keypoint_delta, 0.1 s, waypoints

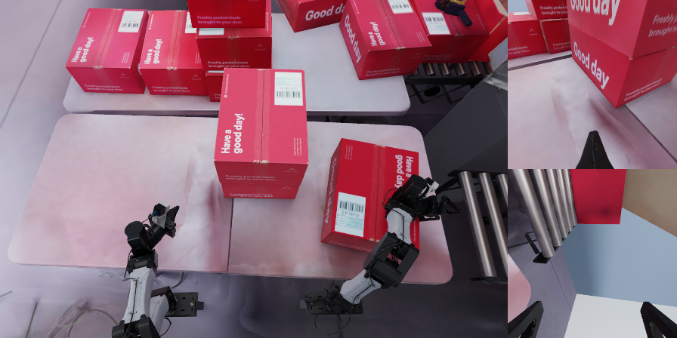R 688 1027 303, 95 17 -26, 16 -98 -7, 94. L -276 1058 331, 47 28 84, 87 -1 -49, 0. Camera 1248, 1 91 42, 100 -1 0

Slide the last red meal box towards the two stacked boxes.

R459502503498508515510510530 L501499500499501501499501501
